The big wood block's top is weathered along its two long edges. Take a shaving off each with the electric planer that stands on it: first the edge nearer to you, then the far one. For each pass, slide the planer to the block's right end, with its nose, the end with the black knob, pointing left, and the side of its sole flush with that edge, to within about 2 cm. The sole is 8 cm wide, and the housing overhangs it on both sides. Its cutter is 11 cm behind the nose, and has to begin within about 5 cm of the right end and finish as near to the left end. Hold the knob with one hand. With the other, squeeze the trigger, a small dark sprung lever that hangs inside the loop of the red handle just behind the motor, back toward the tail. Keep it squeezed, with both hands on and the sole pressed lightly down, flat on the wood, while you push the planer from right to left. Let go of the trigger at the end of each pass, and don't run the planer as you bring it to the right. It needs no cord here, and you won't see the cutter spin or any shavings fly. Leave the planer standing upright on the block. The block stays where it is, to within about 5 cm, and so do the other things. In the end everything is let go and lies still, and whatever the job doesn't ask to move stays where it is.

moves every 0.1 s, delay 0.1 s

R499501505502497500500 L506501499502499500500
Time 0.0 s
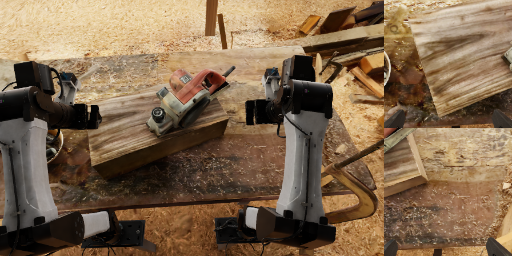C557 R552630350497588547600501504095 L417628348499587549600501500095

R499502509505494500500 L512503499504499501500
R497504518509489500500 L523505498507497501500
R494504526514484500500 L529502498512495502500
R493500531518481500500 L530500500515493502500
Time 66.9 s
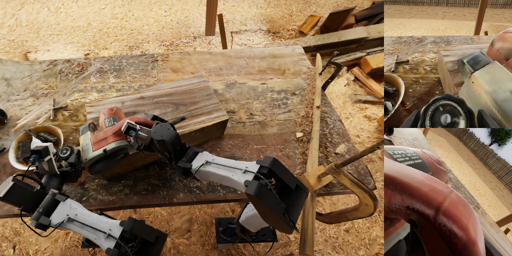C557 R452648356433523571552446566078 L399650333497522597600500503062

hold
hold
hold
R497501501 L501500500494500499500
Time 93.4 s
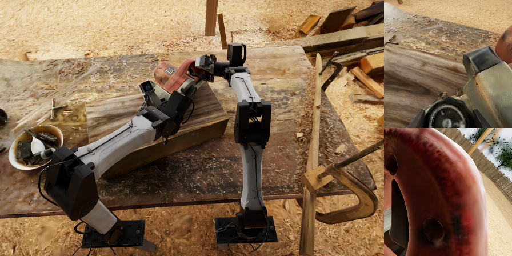C557 R496651429406517528513441580051 L458648378449542575584504555051

R552502530501517498490 L532509528501512486500
R551502529501517498490 L531509527501512486500
R551502529501517498490 L532509527501512486500
R552502529501518498490 L532509528501513486500
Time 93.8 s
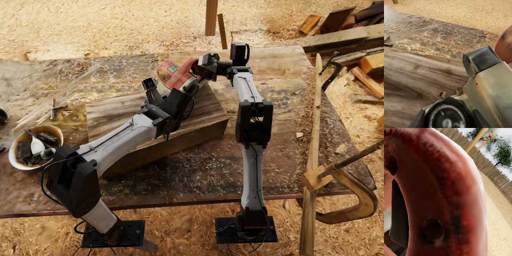C557 R499651431406517531515441580051 L459648381452542577586504552051

R552502529501518498490 L533509528501513487500
R553502528501518498490 L534509528501514487500
R553502528500519498490 L534509528501514487500
R553502528500519498490 L533509528501514487500
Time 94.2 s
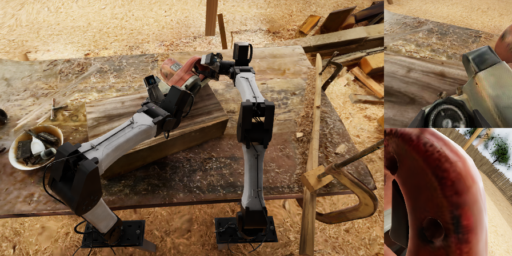C557 R502651433407517534518441579051 L461648384455543578587504548051

R553502527500519498490 L534509528501514487500
R553502527500519498490 L534509528501515487500
R553502526500520498490 L534509528501515488500
R553502526500520498490 L534509528501515488500
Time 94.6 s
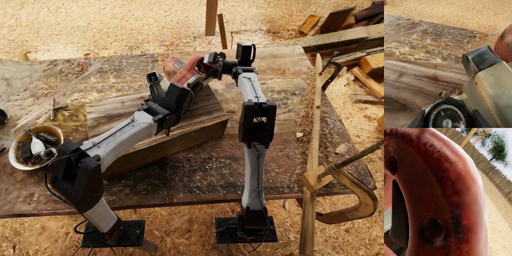C557 R505651435409517537521441578051 L463648387458543580589504544051

R554502525500520498490 L535509528501516488500
R554502525500520498490 L535509528501516488500
R554502524500521498490 L535509527500516488500
R555501524500521498490 L535509527500517488500
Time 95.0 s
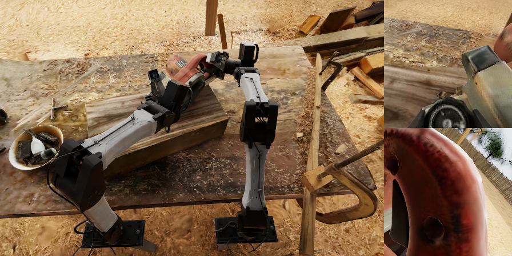C557 R508651436410516540524442578051 L464648391462543582591504541051

R555501523501521498490 L536509527500517489500
R541501518500516498490 L528509519501512492500
R530502513500512498490 L522509512501508494500
R522502510500508498490 L517509506501505496500
